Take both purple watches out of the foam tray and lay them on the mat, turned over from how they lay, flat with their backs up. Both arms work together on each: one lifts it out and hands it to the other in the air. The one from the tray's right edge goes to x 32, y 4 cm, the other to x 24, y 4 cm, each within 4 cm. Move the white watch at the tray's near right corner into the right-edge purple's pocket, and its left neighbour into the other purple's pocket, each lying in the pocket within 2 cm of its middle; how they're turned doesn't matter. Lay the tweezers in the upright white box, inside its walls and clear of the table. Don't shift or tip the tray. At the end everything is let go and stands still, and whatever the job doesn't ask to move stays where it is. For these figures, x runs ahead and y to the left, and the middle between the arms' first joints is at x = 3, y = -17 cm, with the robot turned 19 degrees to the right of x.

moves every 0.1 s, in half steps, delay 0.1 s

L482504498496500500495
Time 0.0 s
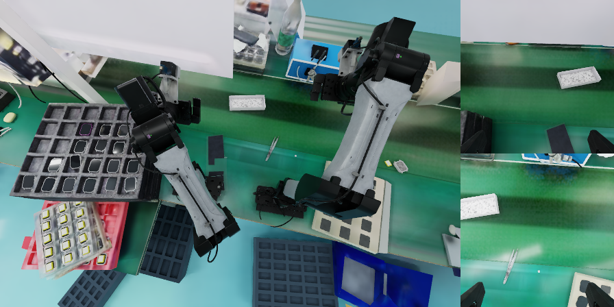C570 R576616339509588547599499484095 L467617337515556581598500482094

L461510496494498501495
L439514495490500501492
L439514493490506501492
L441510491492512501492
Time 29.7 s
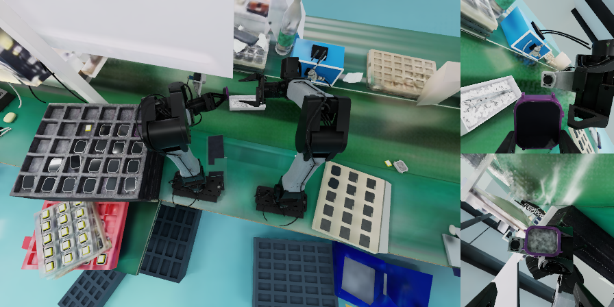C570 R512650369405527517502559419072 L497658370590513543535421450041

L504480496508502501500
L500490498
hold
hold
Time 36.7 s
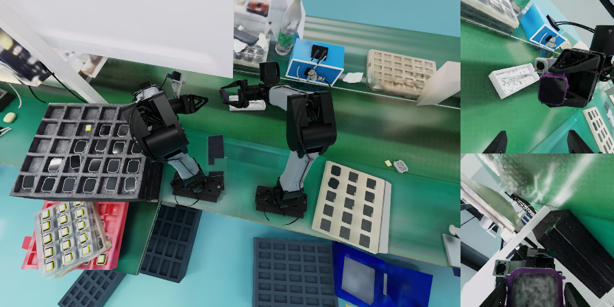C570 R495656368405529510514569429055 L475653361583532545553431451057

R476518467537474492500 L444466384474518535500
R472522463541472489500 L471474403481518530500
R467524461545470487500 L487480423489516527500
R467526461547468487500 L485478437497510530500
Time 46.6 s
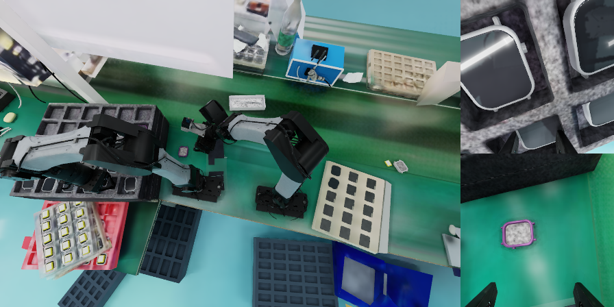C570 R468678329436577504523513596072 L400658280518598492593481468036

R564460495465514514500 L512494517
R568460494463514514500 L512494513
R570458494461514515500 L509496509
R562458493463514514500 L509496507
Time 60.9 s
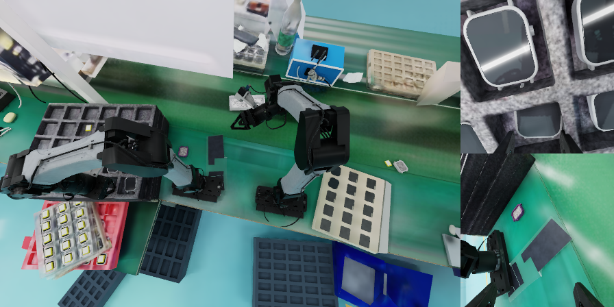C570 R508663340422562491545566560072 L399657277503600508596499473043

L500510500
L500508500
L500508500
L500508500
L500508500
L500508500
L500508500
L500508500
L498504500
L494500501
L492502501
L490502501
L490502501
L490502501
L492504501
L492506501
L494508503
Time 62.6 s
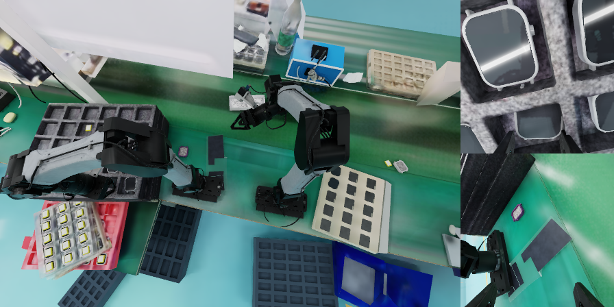C570 R508663339422562491545566560072 L399658277504600508596498473043

L494508505
L494508503
L494508503
L496508502
L494508503
L494508503
L496508502
L496508502
L496508502
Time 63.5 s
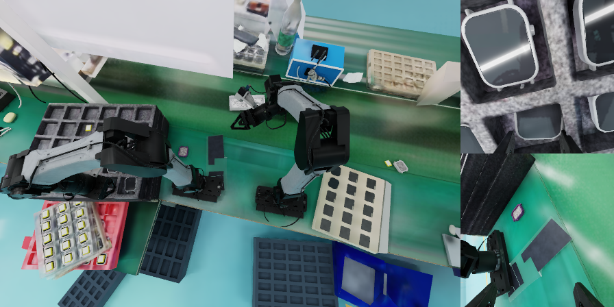C570 R508663339422562491545566560072 L399658277504600507596498474043

L496500498
L497492494
L497492490
L496492486
L495492489
L495492491
L497494490
L497496492
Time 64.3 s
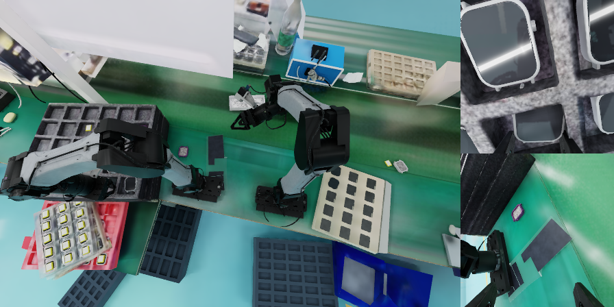C570 R508663339422562491545566560072 L399659277506600508597496474043

L497494492
L497494492
L498496498
L498498502
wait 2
L498498498
hold
L498498498500500504495
L500498498500500504495
L498496498501500506492
L498494498501502506492
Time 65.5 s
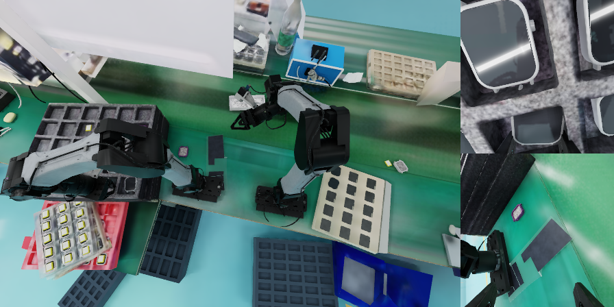C570 R508663339422562491545566560072 L399659277506600508597496474040

L498494500500502504495
L500500500500500500495
L500500500500500500506
hold
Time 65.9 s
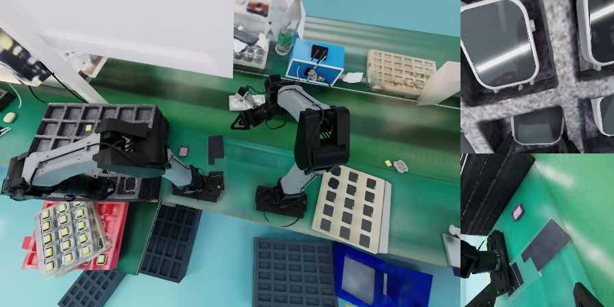C570 R508663339422562491545566560072 L399659277506600508597497474040

hold
L500498498500500502500
L498494496500502504500
L498494496
L498494498
L498494500
L498494500
L498494498
L498494498
L498494500
L498494500
L498494500
L498496500
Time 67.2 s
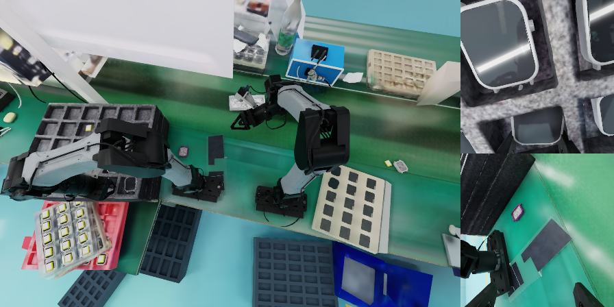C570 R508663339422562491545566560072 L399659277505600508596497474040

L498496500
L498496500
L498496500
hold
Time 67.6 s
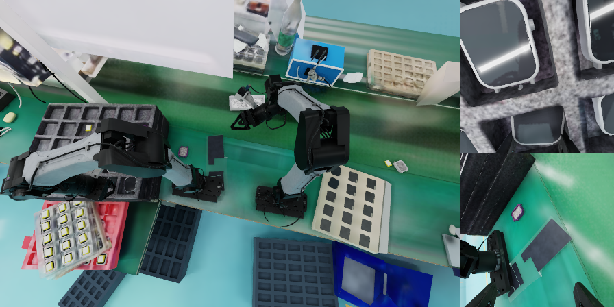C570 R508663339422562491545566560072 L399659277504600507596498473040

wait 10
L500496496500490500500
L497494492500482500500
L497494488500476500500
L494494487500472502500
L495496489498478502500
L493500491498484502500
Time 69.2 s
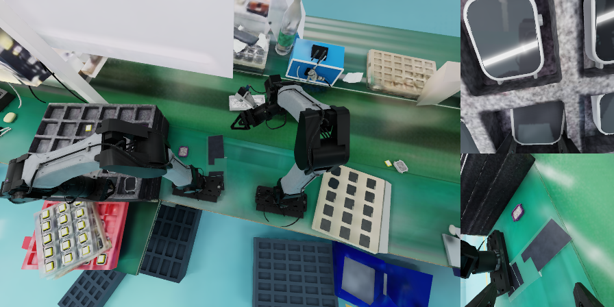C570 R508663339422562491545566560072 L399659276504600509598498481040

L493500493498490502500
L491500495498494502500
L491500495498496502514
L491500495
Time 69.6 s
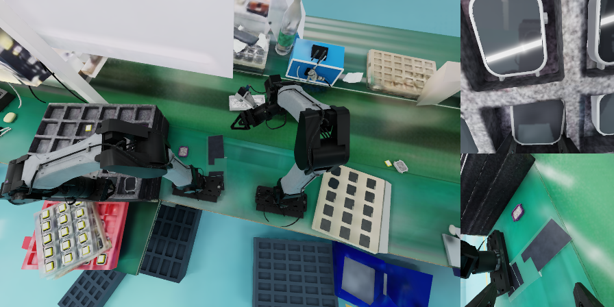C570 R508663339422562491545566560072 L399658276504600509599498485042

L495500494
L497500494498496500496
L497500494
L497500494
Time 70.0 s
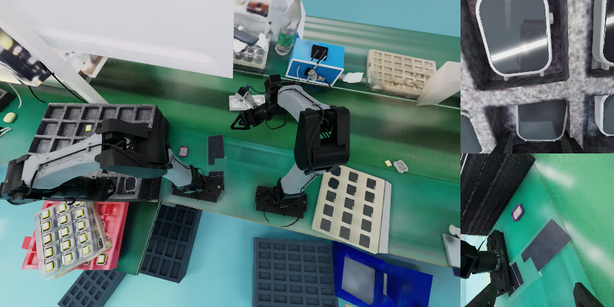C570 R508663339422562491545566560072 L399658276503600509599498486045

L495500494
L496502496
L496502496
L498502500
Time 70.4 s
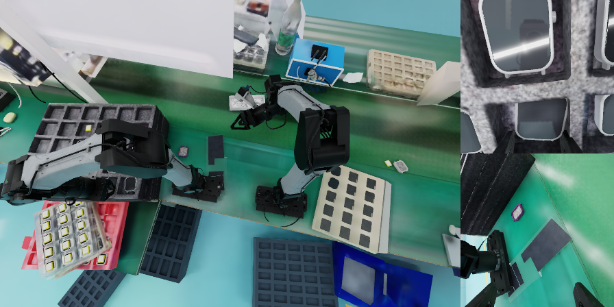C570 R508663339422562491545566560072 L399658275503600509599498488043

L499502506
L499502510
L500502514
L499502512
L499502510
L501502510
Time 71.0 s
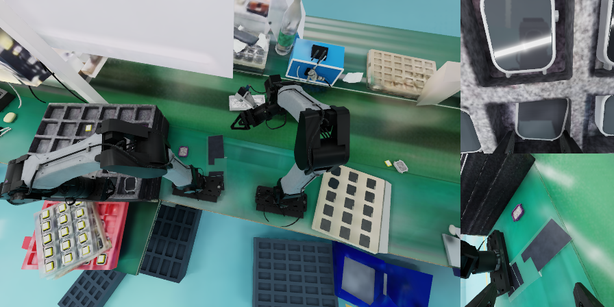C570 R508663339422562491545566560072 L399658275503600508599498489043

L499502510
L501502510
L501502510
L501502510
L501502510
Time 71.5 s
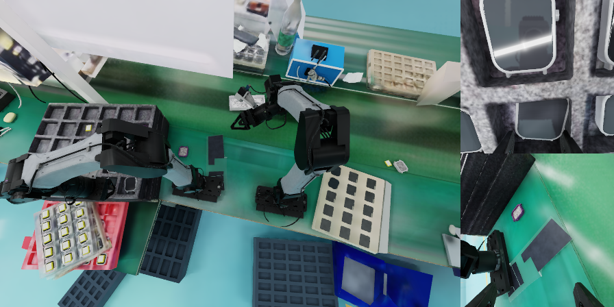C570 R508663339422562491545566560072 L399658275503600507599498488043

L501504510
L501504510
L501504510
L501502510
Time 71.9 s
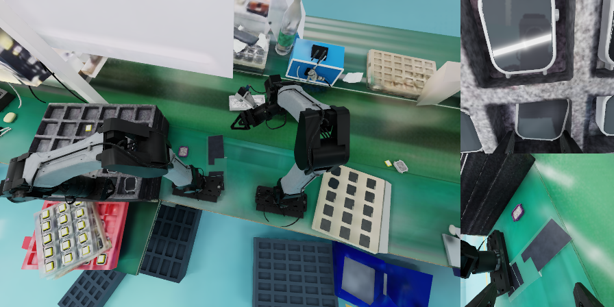C570 R508663339422562491545566560072 L399658275502600506599498488043

L501502510
L501502508
L501502508
L501502506
L501502506
L500500504
L500500504
L502500498502512500500
L503498494502526500500
L503498494502524500500
L503498492500516500500
L505500493498508498500
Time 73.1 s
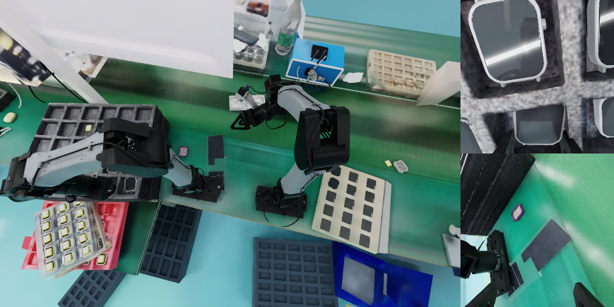C570 R508663339422562491545566560072 L399658277503600508598499480043

L506500495
L506500497
L506500501
L506500499
L506500499
L506500499
L506500499
L506500499498504498495
L506500499498504498495
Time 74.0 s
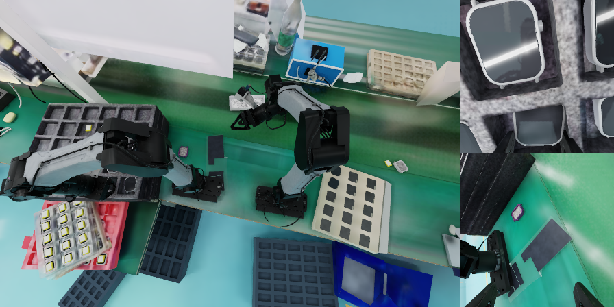C570 R508663339422562491545566560072 L399658277503600508598499478043

L504500500498504498492
L504500500498504500492
L504500500498504500495
L504500500500504500495
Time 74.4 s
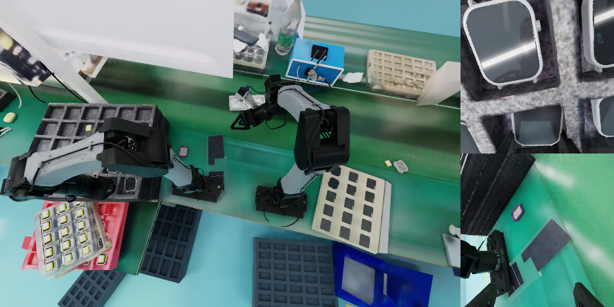C570 R508663339422562491545566560072 L399658277503600508598499478040

L504500500500502498506
hold
hold
hold
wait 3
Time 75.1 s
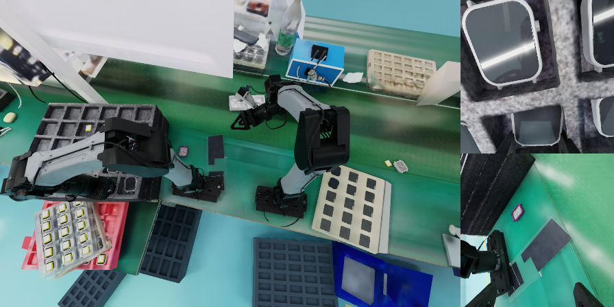C570 R508663339422562491545566560072 L399658277502600508597499478040

hold
L502498496
L501496492
L499492488
L496490480
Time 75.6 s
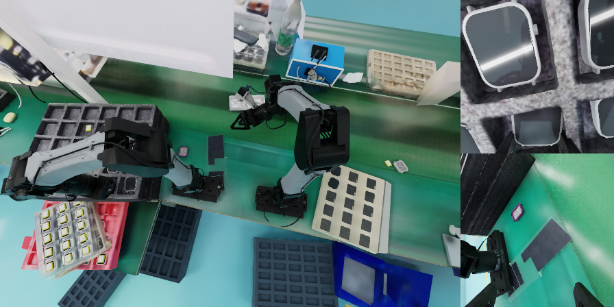C570 R508663339422562491545566560072 L399658277503600509597500476040

L496490480
L496490480
L496478482
L496466482
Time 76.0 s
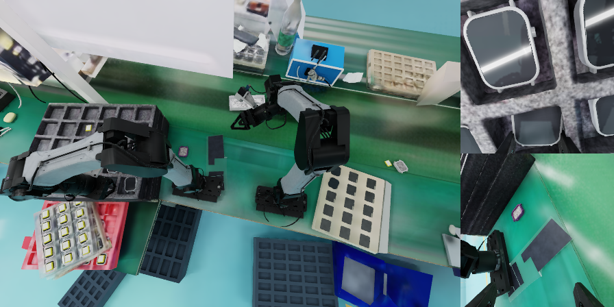C570 R508663339422562491545566560072 L399658278504599510597499475040

L496454480494496501500
L495446478494496501500
L491438489492494503500
L488436497493492505500
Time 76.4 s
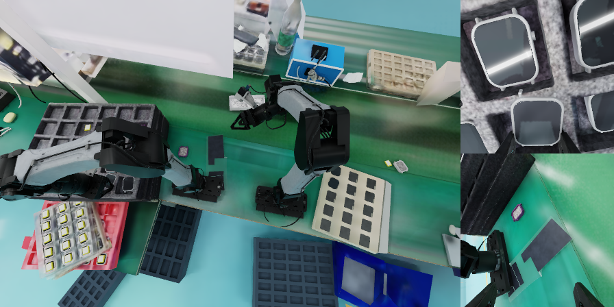C570 R508663339422562491545566560072 L399654278505599511596498474040

L474450521491486507500
L461464545491482509500
L451476562495478511500
L435486584502474516500
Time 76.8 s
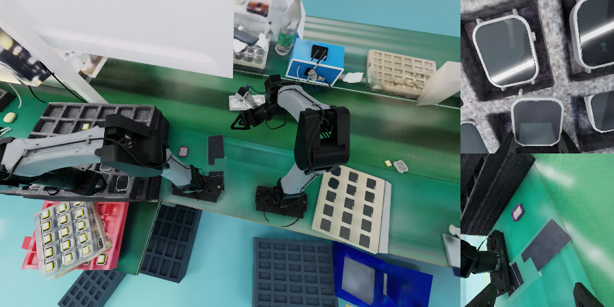C570 R508663339422562491545566560072 L398647278505600500596496473040

L422490608512470521500
L408492631521470526500
L408490629532474531500
L408492627543478537500
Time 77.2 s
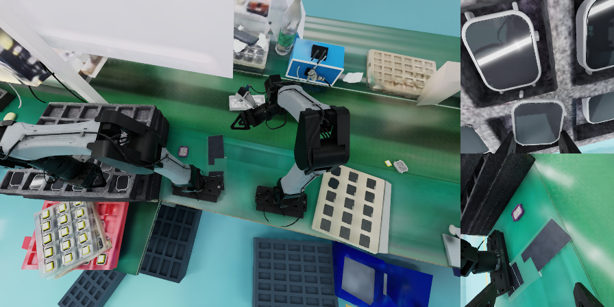C570 R508663339422562491545566560072 L398647278512597480596484479041

L406494626553482540500
L406494626555486542500
L404494624555488544500
L402492624555490544500
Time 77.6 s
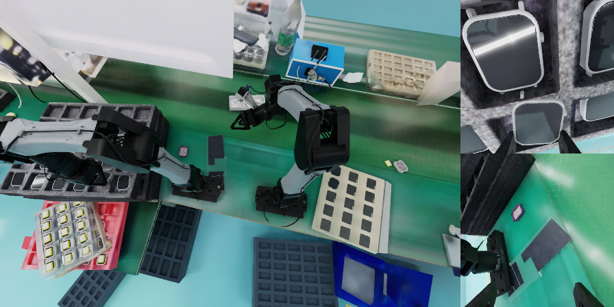C570 R508663339422562491545566560072 L398647279515596477597481484041

L402492624556490546500
L402492624556492546500
L400492624556492546500
L400492624558494546500
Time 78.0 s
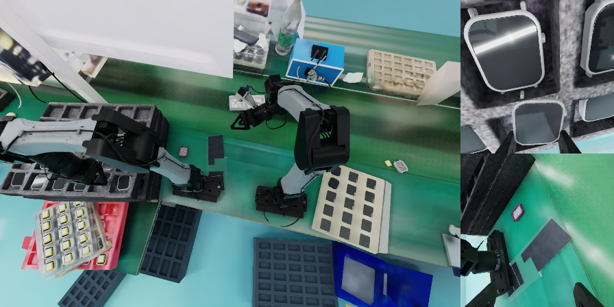C570 R508663339422562491545566560072 L399647279515596477597481485041

L399492622556494546500
L399492622556494546500
L400492624558496546500
L500500500500500500500
hold
L498500502
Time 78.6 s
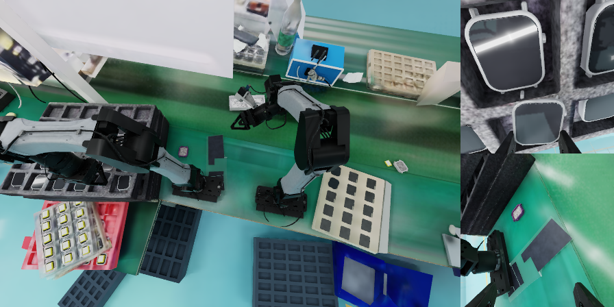C570 R508663339422562491545566560072 L399647279515596477597481486041

L494498505
L494498505
L494498505
L494504505
L494512505
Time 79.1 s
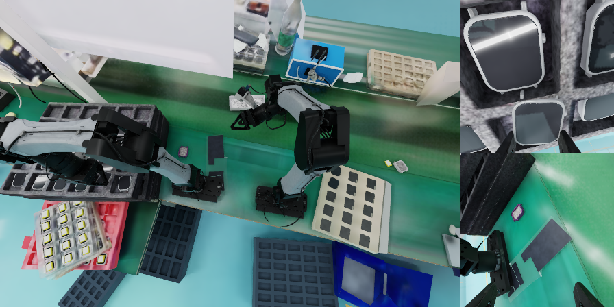C570 R508663339422562491545566560072 L399648279516596477597481486041

L496518504
L494518505
L494516505503500508500
L493510505503500508500
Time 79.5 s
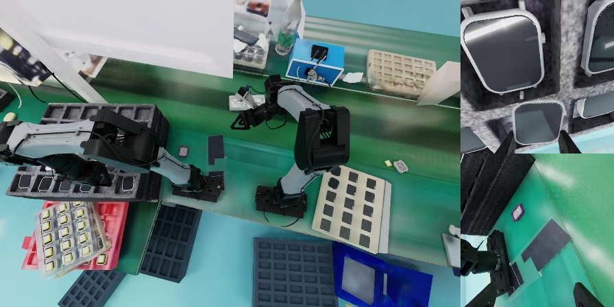C570 R508663339422562491545566560072 L400652279518596477597479486040

L492504503503500510500
L490500503501500510500
L490500503501500510500
L490504503501500510500
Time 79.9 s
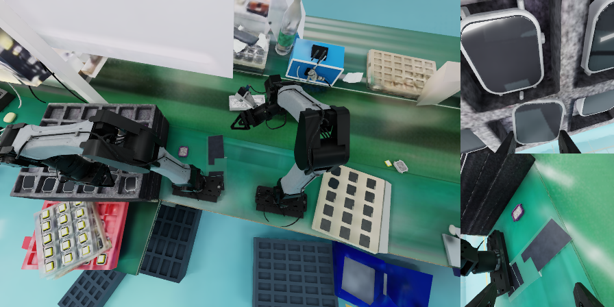C570 R508663339422562491545566560072 L400654279518596477597478486040

L490508503501500510500
L492508503501500508500
L492508503501498506500
L492508503
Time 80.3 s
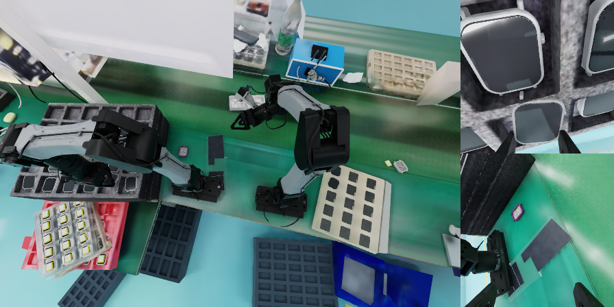C570 R508663339422562491545566560072 L400654279516596477597480486040

L492508503
L492508503
L492508503
L490508503
L490508503
L490506497
L487506493
L487506489
L484504486
L484504484
L484504484
L482504484
L482502484
L482502482
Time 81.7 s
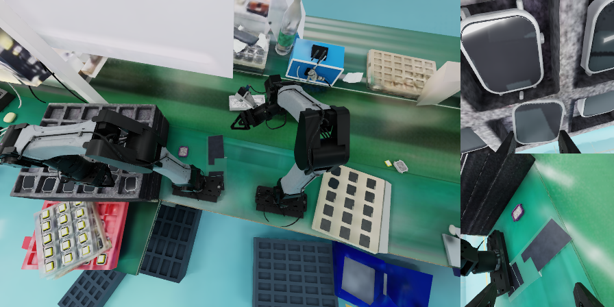C570 R508663339422562491545566560072 L400654279516596478597480485040

L482502480
L479502478
L479502478499500506500
L479502478497500506500
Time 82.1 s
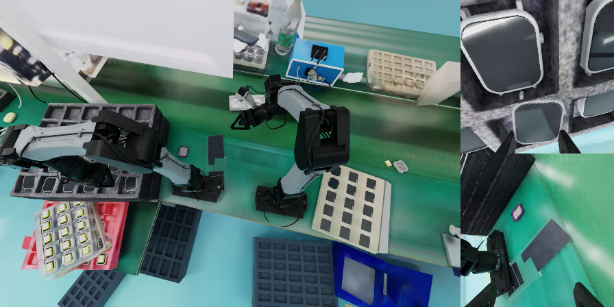C570 R508663339422562491545566560072 L400654279516597479597481485040

L479502478497498506500
L479500478495498507500
L479500478495498507500
L479500478493498507500
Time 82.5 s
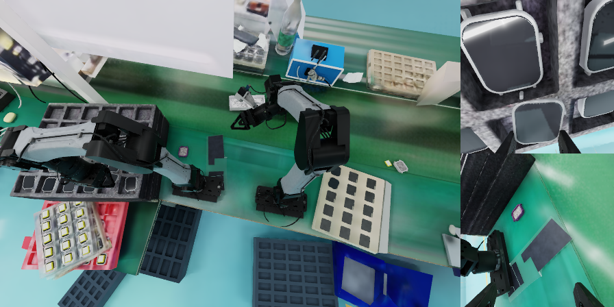C570 R508663339422562491545566560072 L400654279516597481597481484040

L482500480493498505500
L484500482493498505500
L484500482491498505500
L484500482491498507500
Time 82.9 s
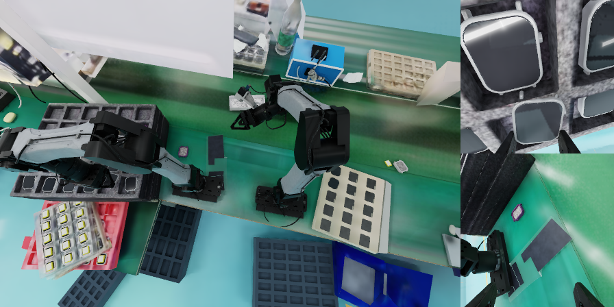C570 R508663339422562491545566560072 L400654279517597483597480484040

L486500482491498507500
L486498487495498507490
L489498493497498506490
L492496499498500504490
L494496505502500504490
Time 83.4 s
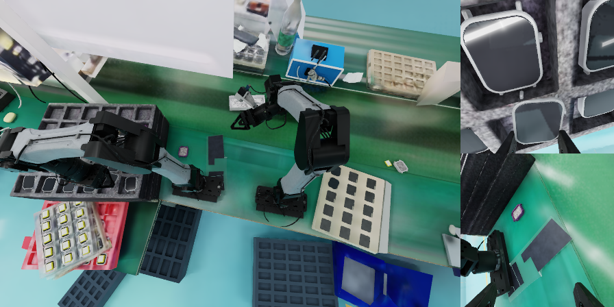C570 R508663339422562491545566560072 L400654279517597483597480484038

L498496504502498502494
L515500508503498494500
L519498508503500494500
L521498508501500492520
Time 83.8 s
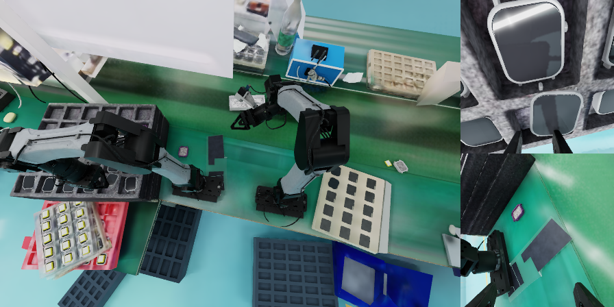C570 R508663339422562491545566560072 L396654278512598482598485484030

L521498508501500492520
L527498507503500490511
L527498507503498490500
L525498507503500490500
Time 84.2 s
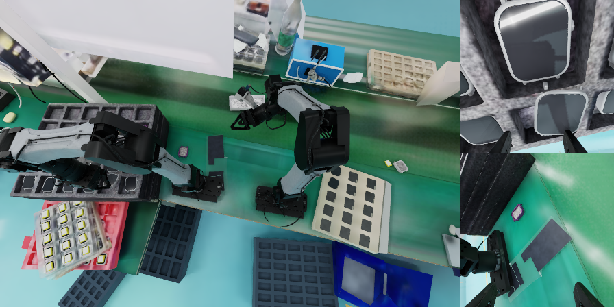C570 R508663339422562491545566560072 L396654278511598482598486484049

L523500507503500492500
L517500508501500494500
L511500507
L507502505506500503500
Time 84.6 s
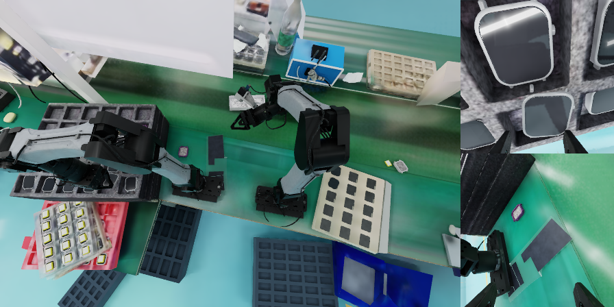C570 R508663339422562491545566560072 L398654278515597482597483484049

L505506507511502511500
L501506510514504518500
L491500511515506526500
L483496506513504525500
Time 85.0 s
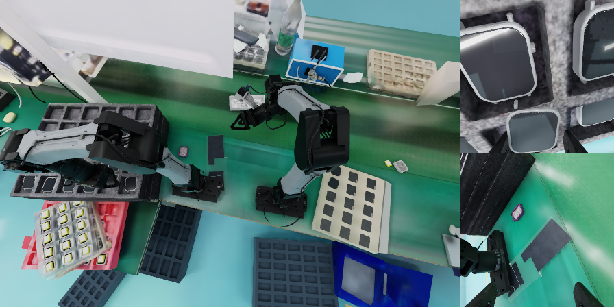C570 R508663339422562491545566560072 L401656280514598487597484483049

L482496502508504517500
L482498502505504511500
L482500500503502510500
L486500498501502508493
